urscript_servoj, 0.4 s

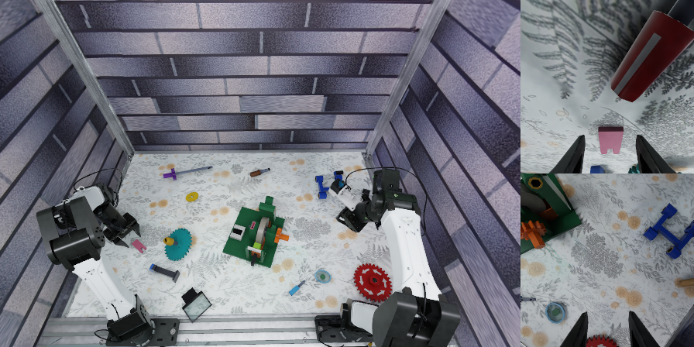R joints -13 72 66 -63 -22 -52, 280 -307 206, 41 28 -87, 66 -75 7, 40. L joints 27 117 78 -64 7 -25, 291 430 25, -15 -20 -97, 78 -62 1, 50. Camera -115 -36 903, 63 -1 -78, -2 -100 0
servoj([-0.2241, 1.2566, 1.1599, -1.1038, -0.3788, -0.9061]) # right
rq_move(148) # right
servoj([0.4705, 2.0366, 1.3659, -1.1219, 0.1215, -0.4308]) # left
rq_move(121) # left

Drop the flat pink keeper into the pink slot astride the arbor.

servoj([-0.2241, 1.2566, 1.1599, -1.1027, -0.3793, -0.9063]) # right
servoj([0.4569, 2.0465, 1.3215, -1.0779, 0.1280, -0.4425]) # left
rq_move(120) # left
